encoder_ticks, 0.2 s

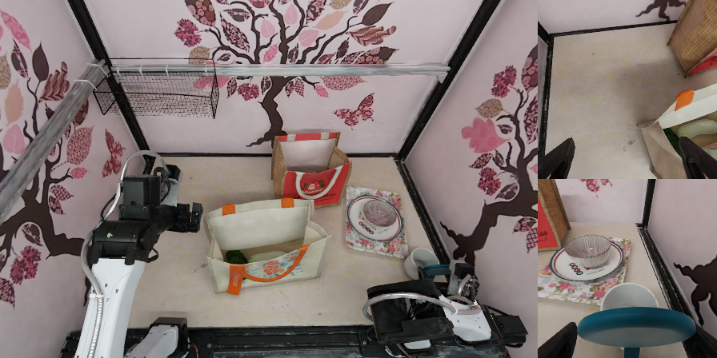R joints -91 55 19 -39 -72 -76, 158 -444 124, 95 -10 -30, -9 -100 5, 96. L joints -4 58 77 -63 5 5, 266 277 308, 71 -12 -70, -17 -99 0, 95. Camera -124 68 896, 64 -3 -77, -2 -100 2
1010,2669,2270,1599,1228,1179,96,2007,2712,2918,1336,2109,2100,95

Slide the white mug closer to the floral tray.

1015,2649,2300,1556,1231,1189,96,2007,2712,2918,1336,2109,2100,96
